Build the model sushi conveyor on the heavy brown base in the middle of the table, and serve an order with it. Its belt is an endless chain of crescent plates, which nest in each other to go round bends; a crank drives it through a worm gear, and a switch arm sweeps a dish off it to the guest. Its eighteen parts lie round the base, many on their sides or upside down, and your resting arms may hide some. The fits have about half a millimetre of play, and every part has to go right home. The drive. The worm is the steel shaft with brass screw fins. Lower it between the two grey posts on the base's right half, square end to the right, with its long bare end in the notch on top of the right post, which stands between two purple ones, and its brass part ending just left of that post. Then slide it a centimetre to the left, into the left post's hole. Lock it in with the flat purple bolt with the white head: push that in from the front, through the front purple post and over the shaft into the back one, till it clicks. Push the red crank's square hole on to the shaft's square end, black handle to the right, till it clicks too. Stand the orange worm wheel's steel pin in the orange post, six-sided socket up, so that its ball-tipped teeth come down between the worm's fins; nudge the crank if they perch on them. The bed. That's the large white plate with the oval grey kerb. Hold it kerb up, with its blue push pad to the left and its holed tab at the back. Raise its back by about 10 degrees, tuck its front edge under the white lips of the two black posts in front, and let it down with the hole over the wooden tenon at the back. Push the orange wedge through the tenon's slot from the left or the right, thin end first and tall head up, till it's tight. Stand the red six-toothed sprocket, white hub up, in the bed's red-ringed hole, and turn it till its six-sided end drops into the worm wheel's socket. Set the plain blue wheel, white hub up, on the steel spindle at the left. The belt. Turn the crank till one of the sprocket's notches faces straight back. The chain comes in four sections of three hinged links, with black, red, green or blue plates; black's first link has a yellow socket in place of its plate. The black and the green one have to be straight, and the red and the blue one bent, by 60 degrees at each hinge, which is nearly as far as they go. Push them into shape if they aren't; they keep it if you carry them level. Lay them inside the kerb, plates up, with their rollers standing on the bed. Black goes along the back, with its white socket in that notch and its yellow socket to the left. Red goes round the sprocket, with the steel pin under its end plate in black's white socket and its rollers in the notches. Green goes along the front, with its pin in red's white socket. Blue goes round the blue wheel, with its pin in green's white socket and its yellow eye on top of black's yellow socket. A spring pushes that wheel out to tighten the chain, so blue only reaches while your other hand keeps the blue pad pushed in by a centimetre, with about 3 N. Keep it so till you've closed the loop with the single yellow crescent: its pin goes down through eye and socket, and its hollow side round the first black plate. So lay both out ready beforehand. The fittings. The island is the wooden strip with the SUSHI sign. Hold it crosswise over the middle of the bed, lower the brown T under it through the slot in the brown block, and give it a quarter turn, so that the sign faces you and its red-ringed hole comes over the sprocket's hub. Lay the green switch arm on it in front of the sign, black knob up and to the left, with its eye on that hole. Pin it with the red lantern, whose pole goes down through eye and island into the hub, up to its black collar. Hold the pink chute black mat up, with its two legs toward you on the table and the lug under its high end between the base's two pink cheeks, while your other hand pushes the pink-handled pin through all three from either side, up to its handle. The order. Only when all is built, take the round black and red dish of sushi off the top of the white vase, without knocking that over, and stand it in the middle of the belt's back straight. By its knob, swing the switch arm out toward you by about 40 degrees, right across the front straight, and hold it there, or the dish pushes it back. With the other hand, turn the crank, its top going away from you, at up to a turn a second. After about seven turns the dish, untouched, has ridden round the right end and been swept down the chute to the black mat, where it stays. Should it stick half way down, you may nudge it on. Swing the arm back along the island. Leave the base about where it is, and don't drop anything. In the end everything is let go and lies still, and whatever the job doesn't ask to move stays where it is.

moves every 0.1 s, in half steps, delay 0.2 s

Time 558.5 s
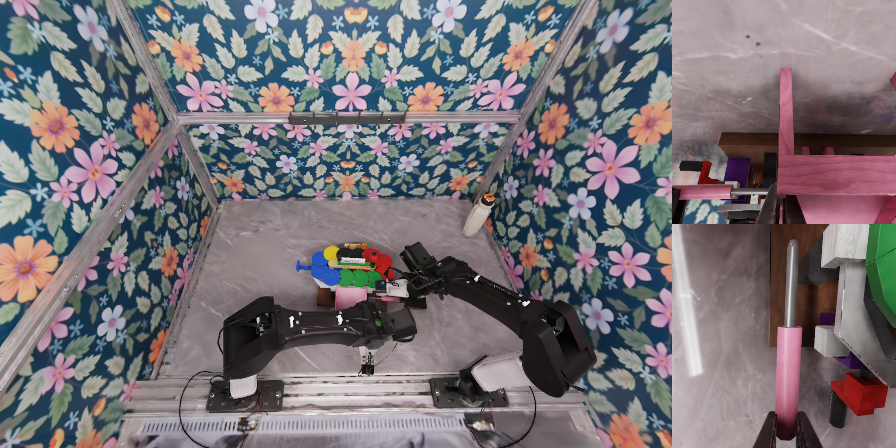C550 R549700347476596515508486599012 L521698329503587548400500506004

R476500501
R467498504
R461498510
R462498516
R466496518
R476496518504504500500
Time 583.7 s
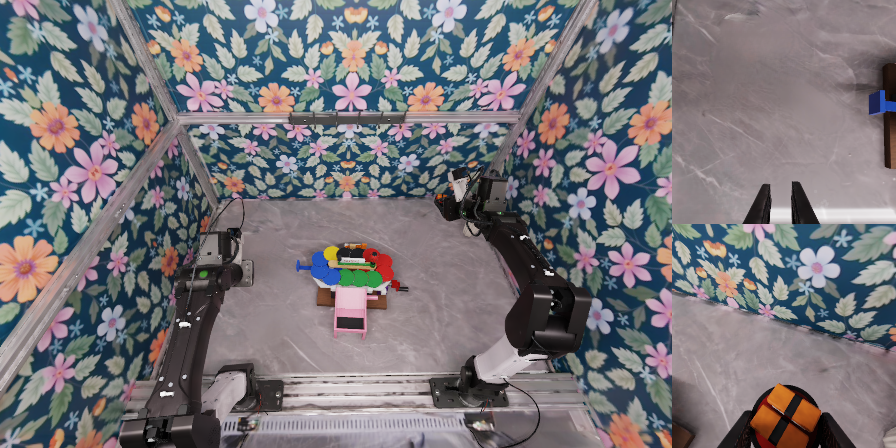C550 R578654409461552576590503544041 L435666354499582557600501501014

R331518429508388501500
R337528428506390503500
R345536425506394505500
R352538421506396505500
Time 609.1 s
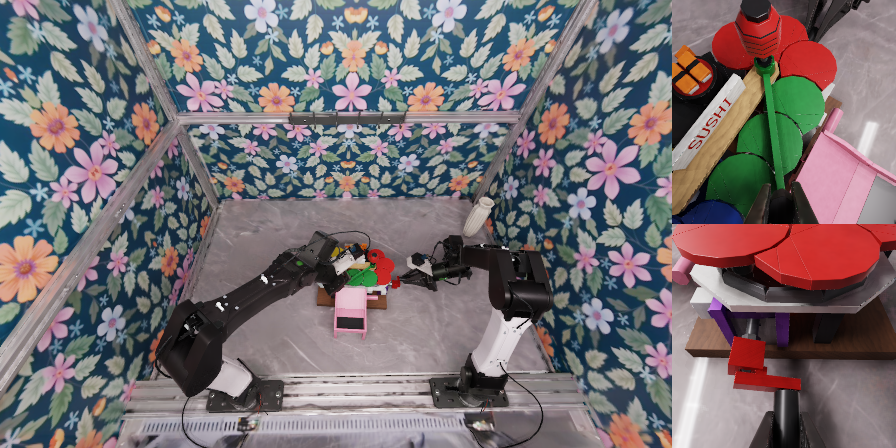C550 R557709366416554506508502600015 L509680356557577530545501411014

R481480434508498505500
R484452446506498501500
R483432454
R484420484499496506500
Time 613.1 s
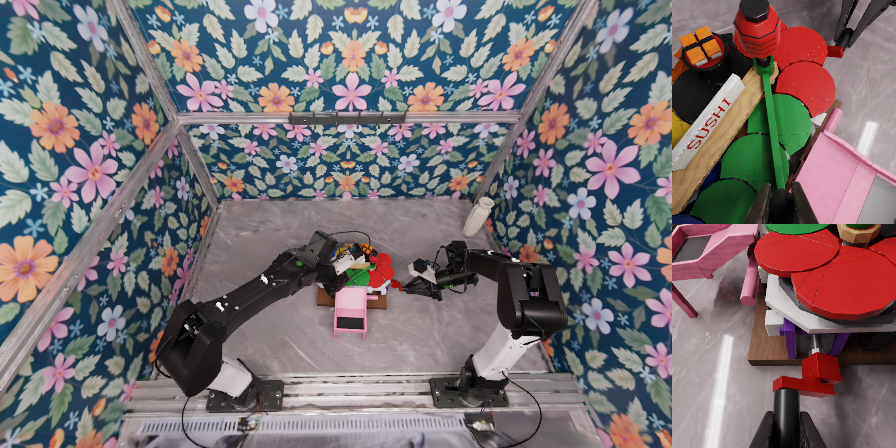C550 R556701356417555497507517598015 L509680355557577530545501411014

R490544593547500509500
R491534582557502508500
R489514547551502512500
R489498505529502511500
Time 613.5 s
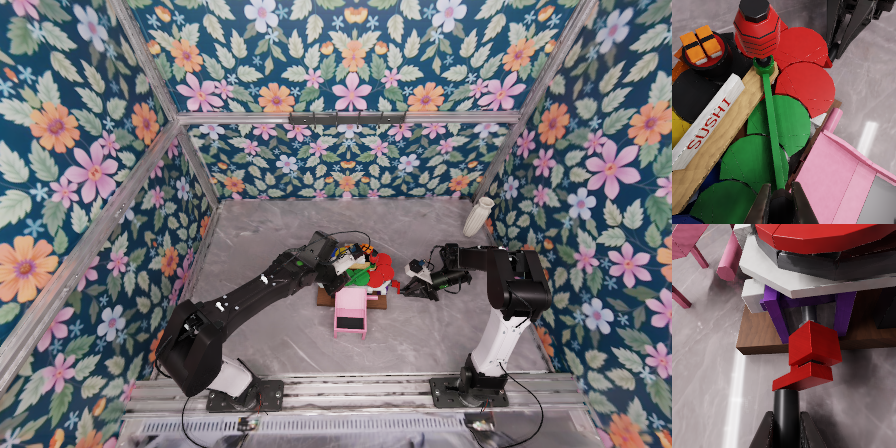C550 R556711362417556498506513599015 L509680355557577530545501411014

R491498487518502504500
R493496493512500499500
R493496493506500501500
R492494495
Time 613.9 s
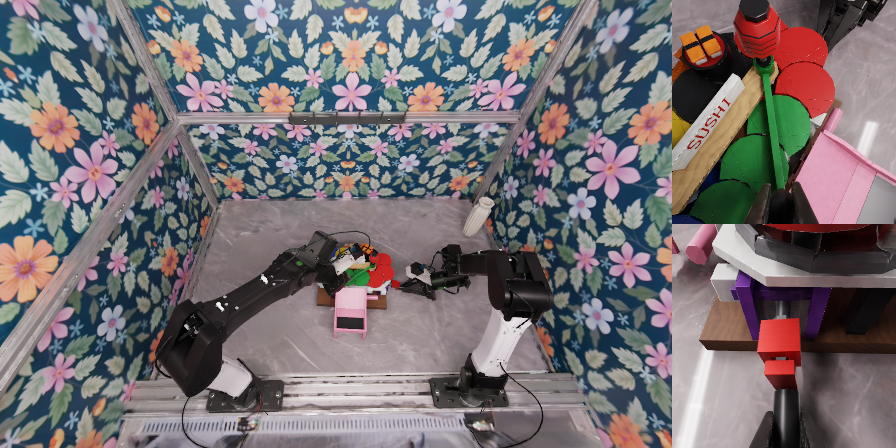C550 R556712362415553505508502600015 L509680355557577530545501411014

R493494493
R493494493
R493496493
R493496493
R493496493
R493494493
R493494493
R493496493
R493494493
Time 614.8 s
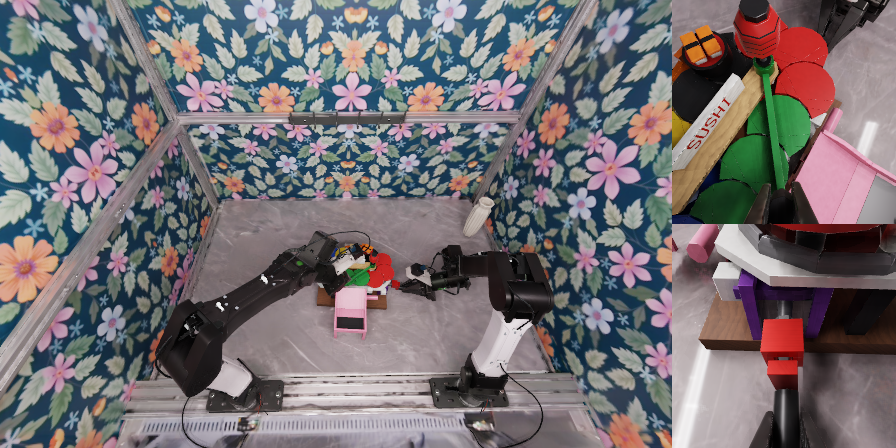C550 R556712362415553506508501600015 L509680355557577530545501411014

R493496493
R493496489
R491496487
R489490475
R486486462500498504500
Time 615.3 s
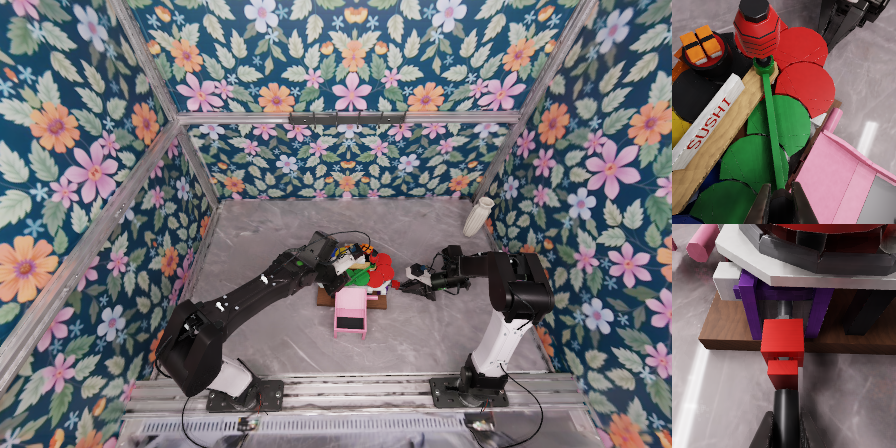C550 R556712362415553507508500600015 L509680355557577530545501411014

R485476456
R487468456
R486458464
R485450470
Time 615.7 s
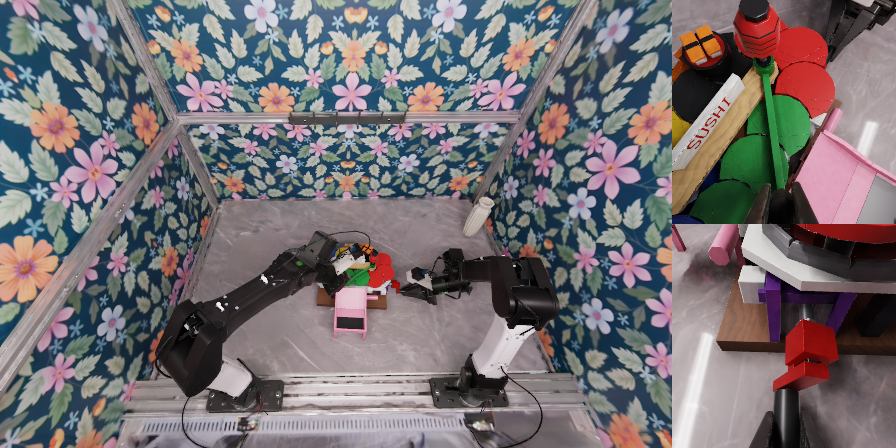C550 R556711358416553507508500600015 L509680355557577530545501411014

R486444480497498506500
R487440489499498508500
R488438503499498508500
R488438515499498508500
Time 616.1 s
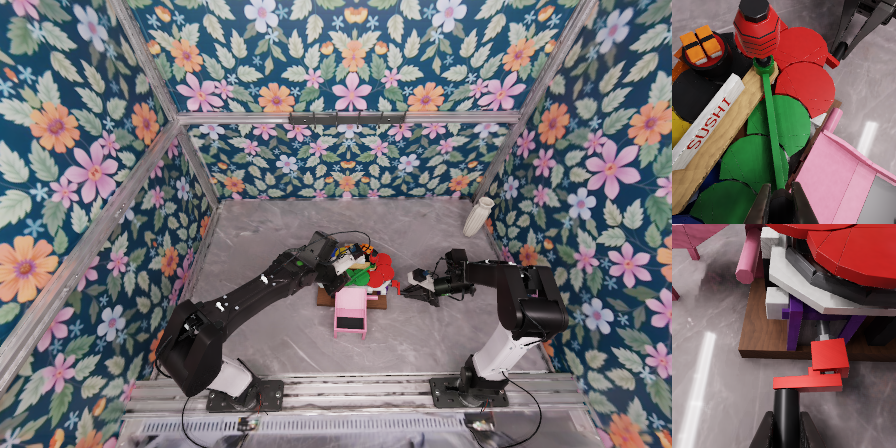C550 R556706355416554507508500600015 L509680355557577529545501411014

R489442527501496508500
R488446539505498509500
R489456547509498509500
R488468555511498511500
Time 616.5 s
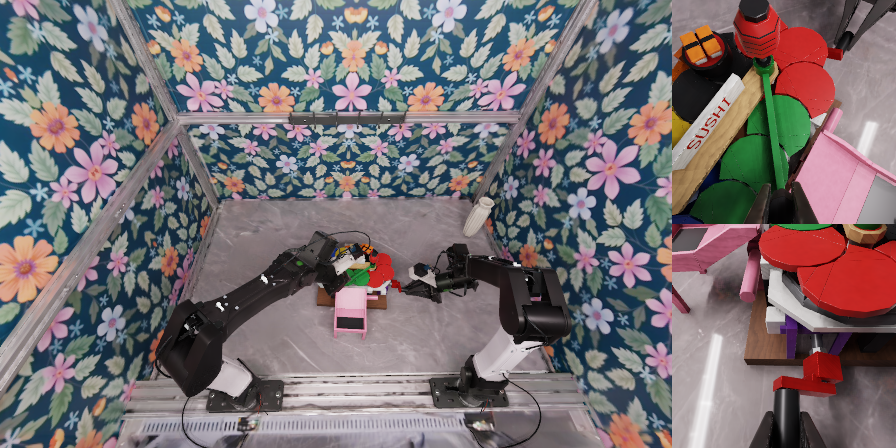C550 R556701356417556504508505600015 L509680355557577529545501411014

R488482559511496511500
R489494565515498512500
R489508565517498510500
R488524559517498508500
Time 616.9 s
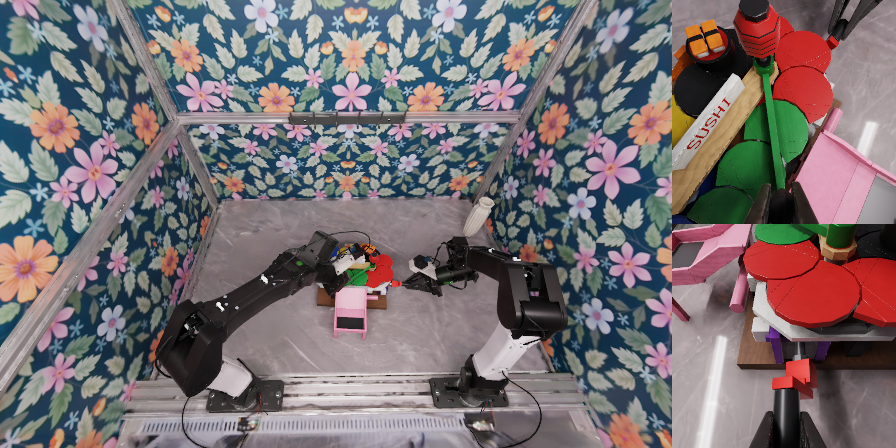C550 R556698361416554502508508599015 L509680355557577529545501411014

R486536535509496507500
R484536518505496509500
R483532504503496508500
R483532494503496508500
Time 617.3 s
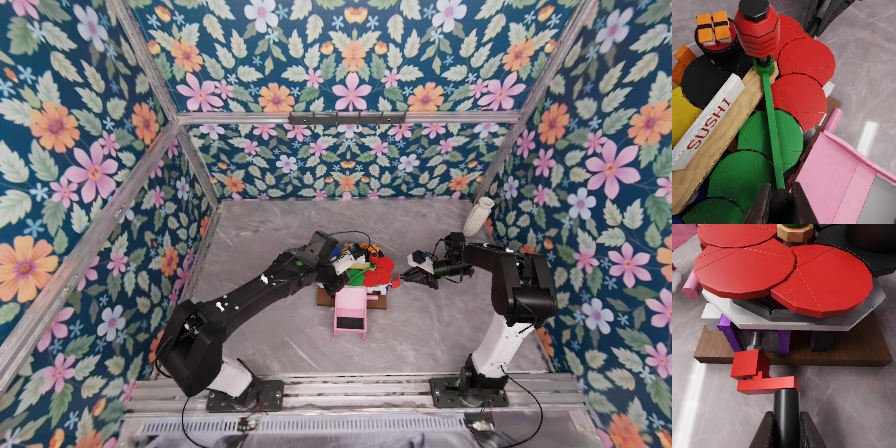C550 R557704368416554506508502600015 L509680355557577529545501411014

R484528482503498508500
R483528474505498507500
R482520466503498508500
R482512462503498508500
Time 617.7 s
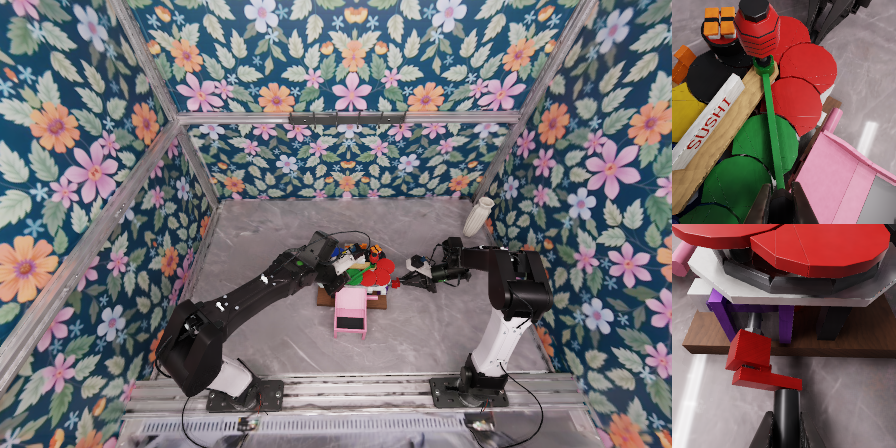C550 R557710366416554506508501600015 L509680355557577529545501411014

R484498462504498504500
R486490458
R485480454
R485472452
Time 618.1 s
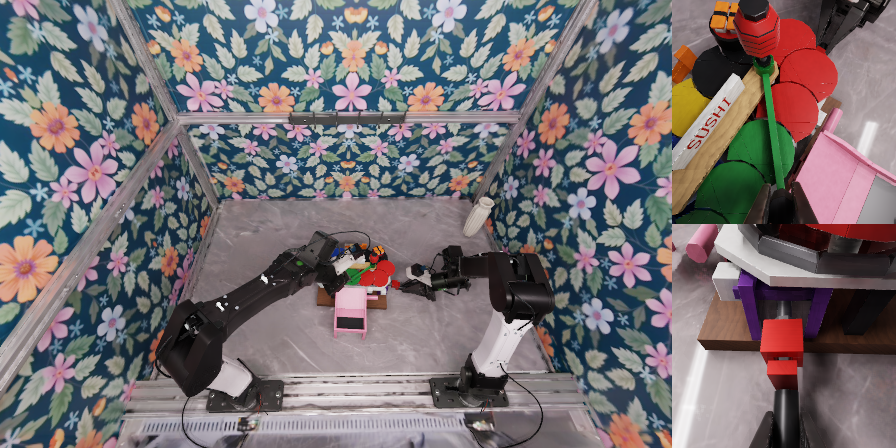C550 R556712361415553508509500600015 L509680355557577529545501411014

R484460458497496506500
R484450462495496508500
R483442472495496510500
R482436478495496510500
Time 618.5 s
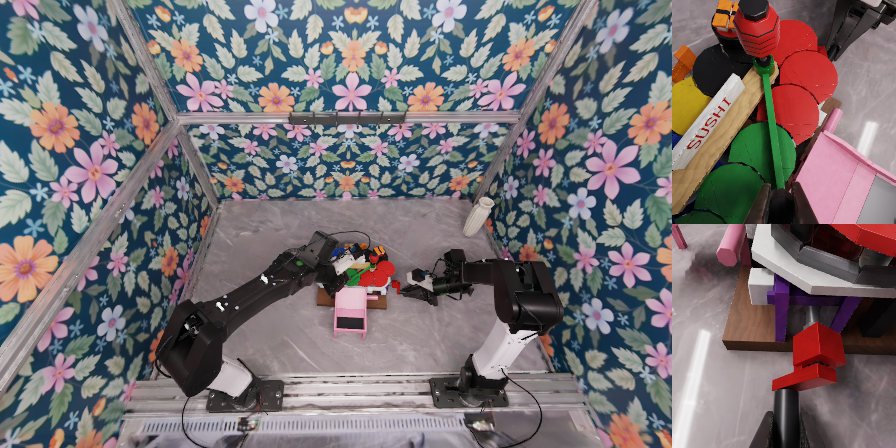C550 R556710357417555508509498600015 L509680355557577529545501411014

R483432492499496512500
R483428504499496512500
R486430521500498514500
R486430535506498515500
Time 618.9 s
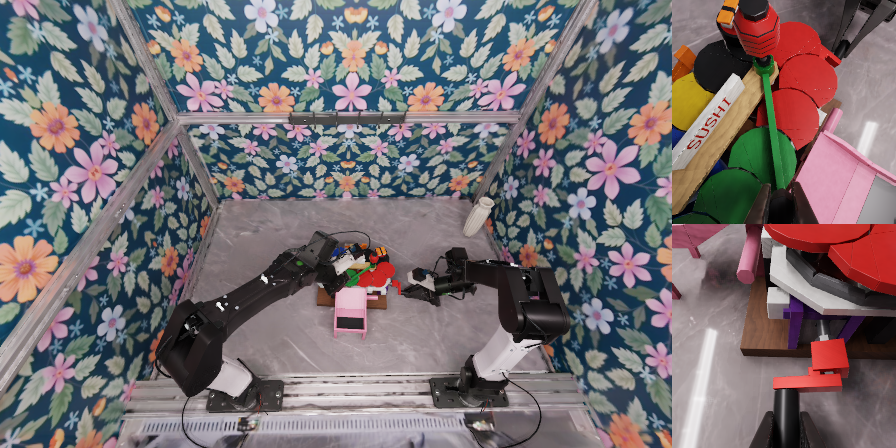C550 R556705355418557505508503600015 L509680355557577529545501411014

R487438549510498515500
R488448559512498515500
R486464569516498516500
R487474579521498514500
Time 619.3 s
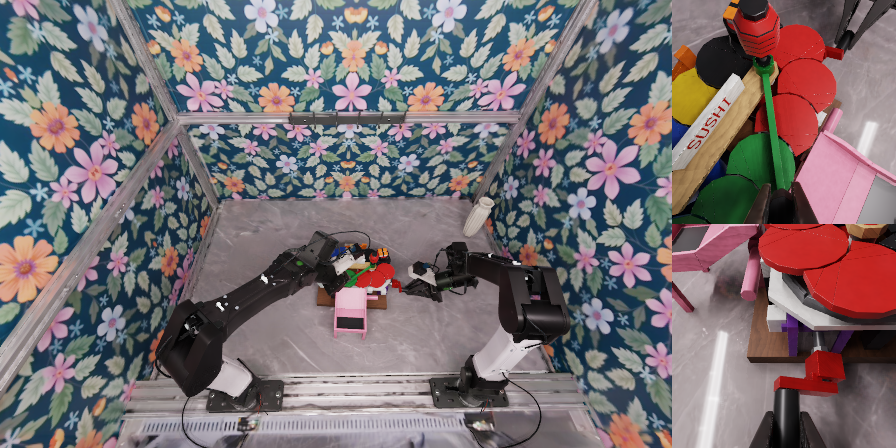C550 R556701356418557500508510599015 L509680355557577529545501411014

R488484587529500515500
R489492597537500514500
R489500601545500513500
R491504606549502511500
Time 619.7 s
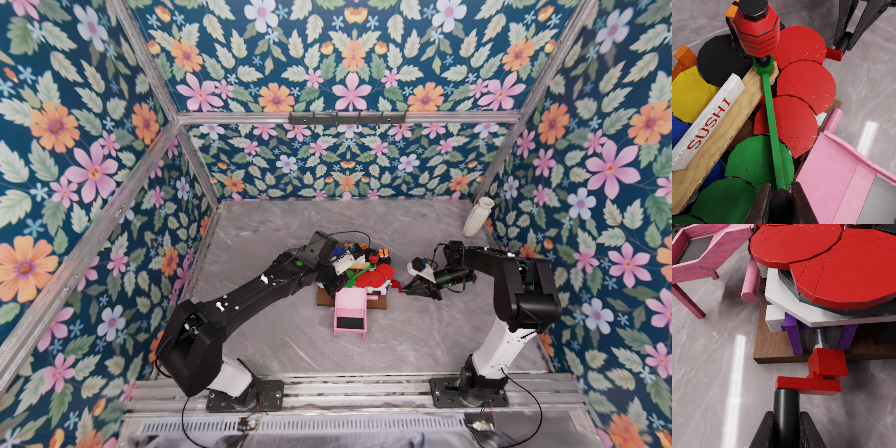C550 R556704355417556493507523597015 L509680355557577529545501411014

R491502602555502512500
R490496589551502514500
R488490557538502516500
R485494523524502517500
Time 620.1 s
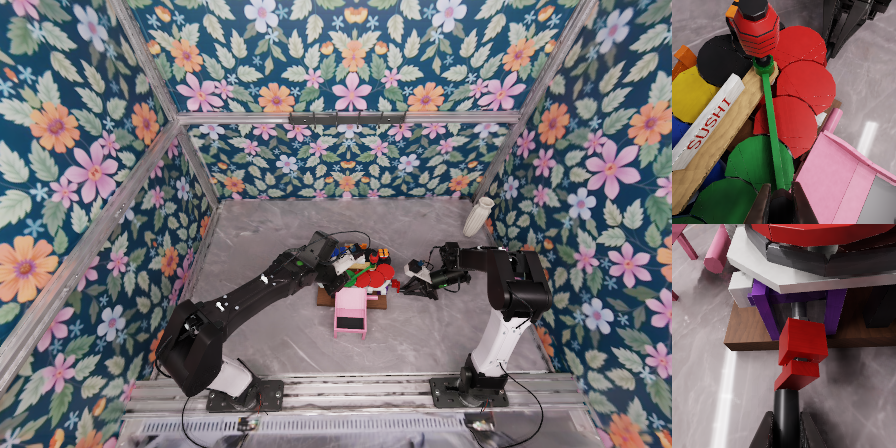C550 R556711363419558500507510599015 L509680355557577529545501411014

R485500492512500515500
R486504478509500511500
R490498483507500507500
R492496485506500501500
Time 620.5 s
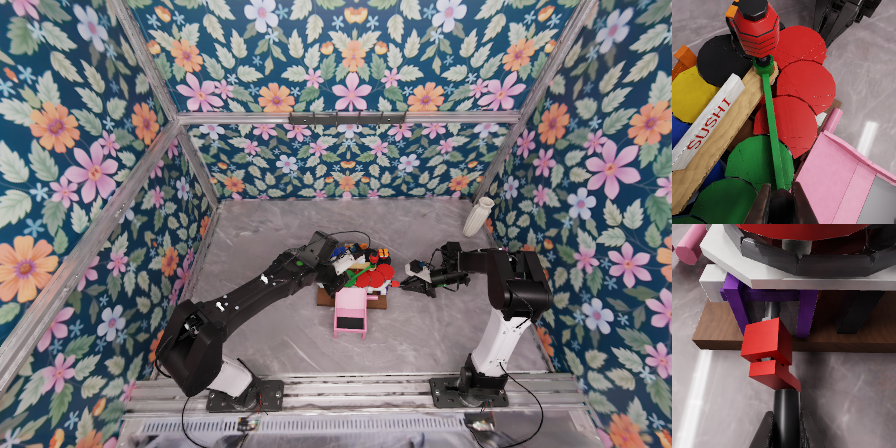C550 R556712363415553505508503600015 L509680355557577529545501411014

R493494491
R493494493
R493494493
R493494493
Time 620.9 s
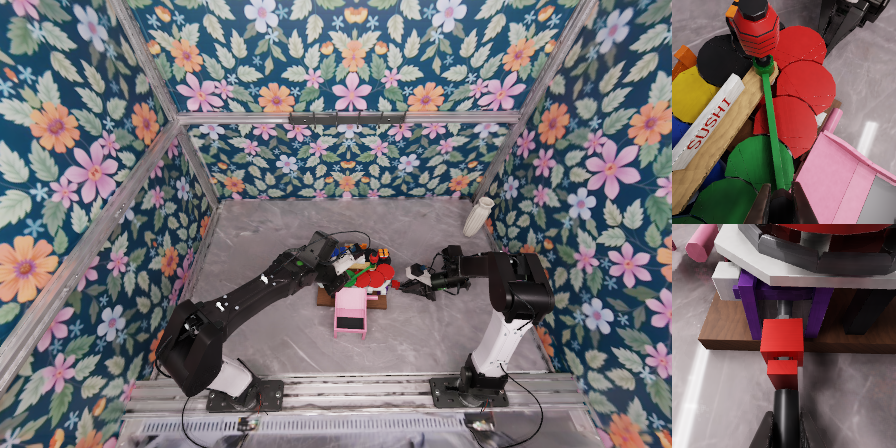C550 R556712362415553507508501600015 L509680355557577529545501411014

R493494493
R493494493
R493494493
R492494495
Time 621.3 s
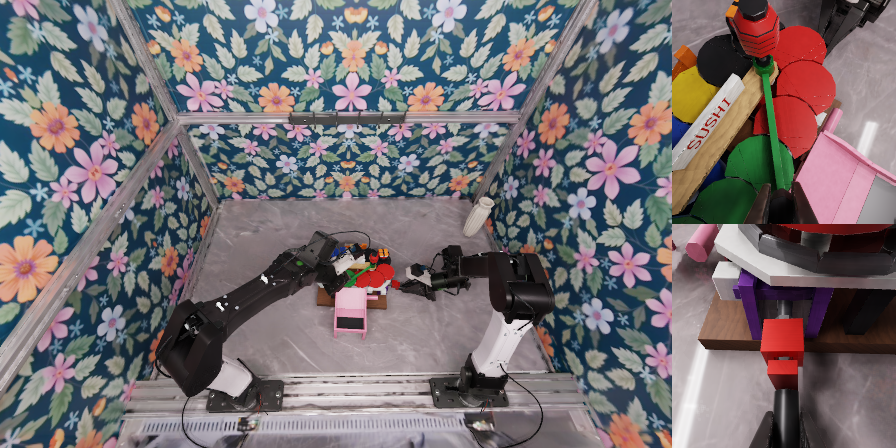C550 R556712362415553507508501600015 L509680355557577529545501411014

R494494495
R494496497
R492496497
R492496497
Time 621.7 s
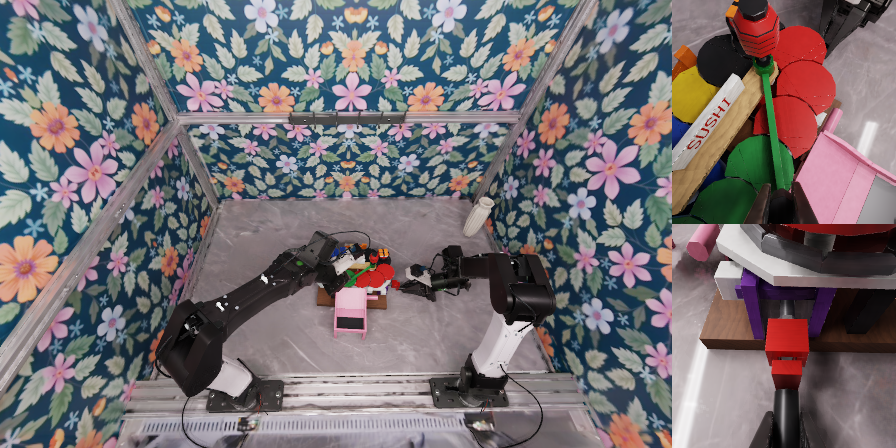C550 R556712362416554507509500600015 L509680355557577529545501411014

R494496497
R494496497
R492496497
R494494497
R494494497
R493494493
R491494489
R488490477499496506500
R485486468499496508500
R486478464501496508500
R486470462501496508500
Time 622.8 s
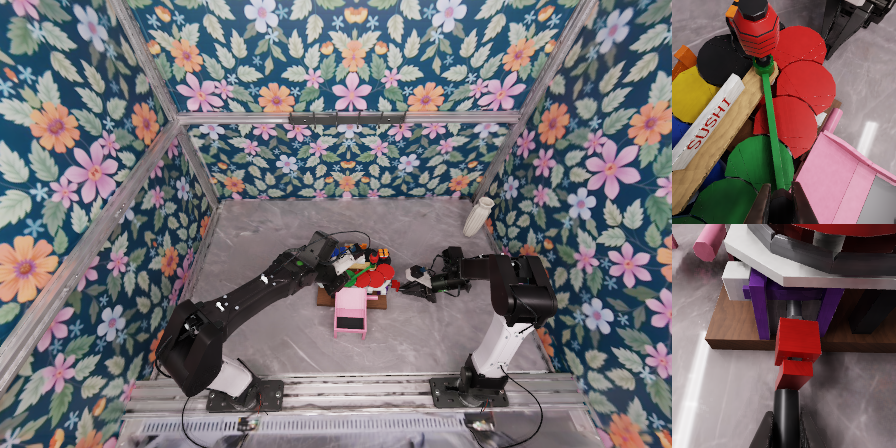C550 R556712360416554507509500600015 L509680355557577529545501411014

R487464468499496508500
R488460477497496508500
R490466485497498506500
R493470491497498506500
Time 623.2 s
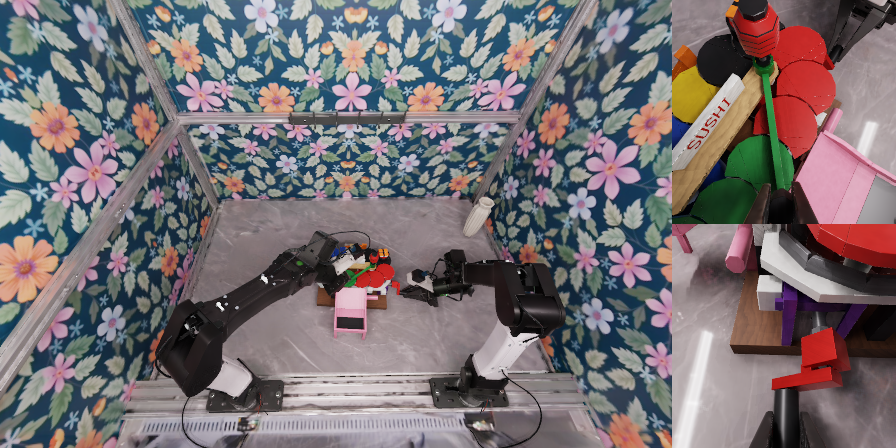C550 R556709356417555508509499600015 L509680355557577529545501411014

R492476495499498506500
R492480497499498508500
R492482497499498508500
R492482497499498508500
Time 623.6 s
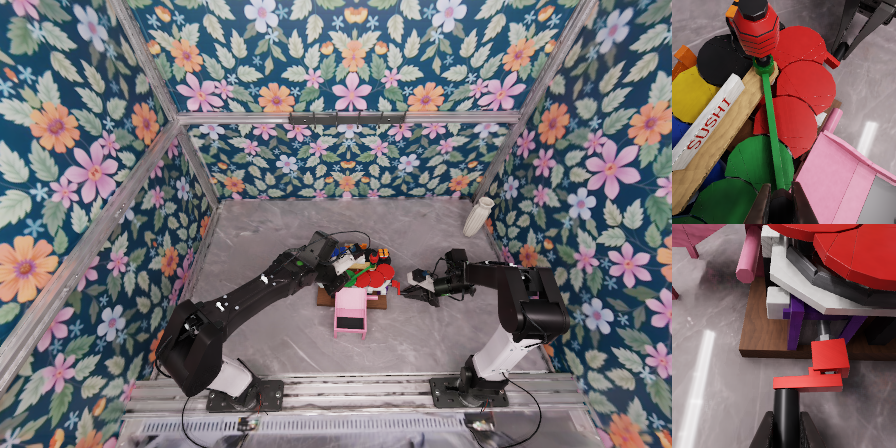C550 R556707355417555507509500600015 L509680355557577529545501411014

R492482497499498508500
R492482497499498508500
R492482497499498508500
R492484499499498508500
R492486499499498508500
R492488499499498508500
R492488499499498508500
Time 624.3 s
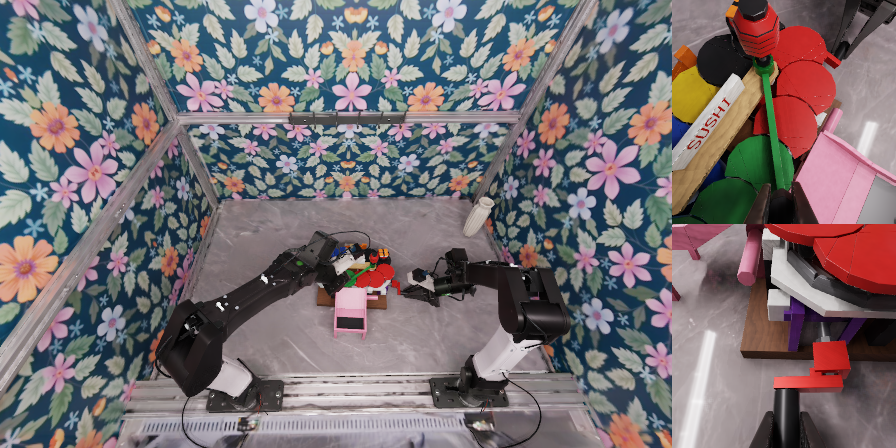C550 R556706355417555507509500600015 L509680355557577529545501411014

R492488499501498508500
R492488499501498506500
R492488499501498506500
R492488499501498508500
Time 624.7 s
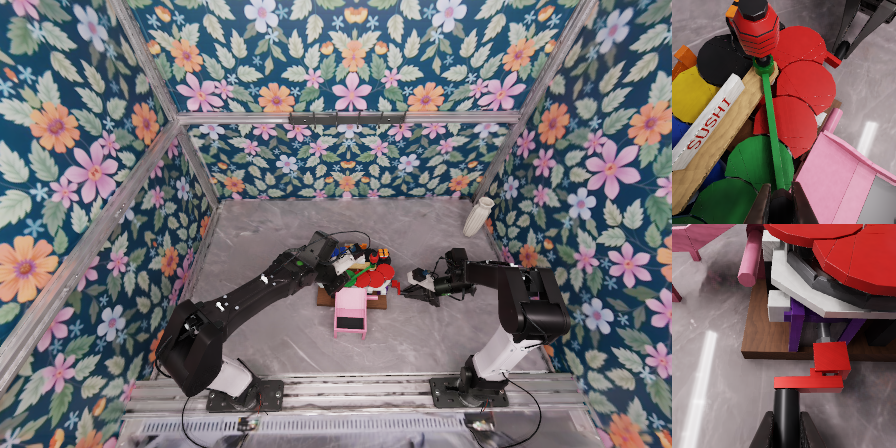C550 R556706355417555507509501600015 L509680355557577529545501411014

R492490499501498508500
R492490499501498506500
R492490499501498506500
R492490499501498506500
R494490501501498508500
R492488499501498508500
R492484499501498508500
R490472499501498508500
R488458501501498510500
R489450509501496510500
R488448515501496510500
R489456525503496510500
R490460533505498511500
